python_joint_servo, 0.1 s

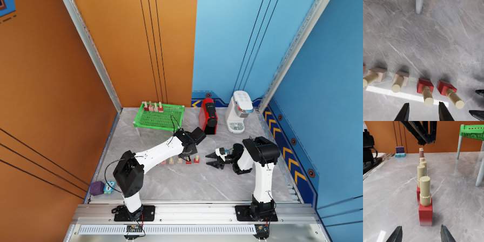R joints 10 125 29 77 -78 -17, 272 -88 50, 1 100 -7, 100 -1 -2, 42. L joints -50 100 85 -59 -15 -64, 282 44 134, 36 -1 -93, 26 -96 11, 32. Camera -124 66 892, 64 0 -77, 0 -100 -1
right.servo_j([0.182, 2.178, 0.512, 1.352, -1.365, -0.297])
right.gripper.move(0.042)
left.servo_j([-0.871, 1.753, 1.476, -1.024, -0.270, -1.117])
left.gripper.move(0.032)

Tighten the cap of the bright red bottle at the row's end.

left.servo_j([-0.874, 1.925, 1.717, -1.239, -0.158, -1.503])
left.gripper.move(0.028)
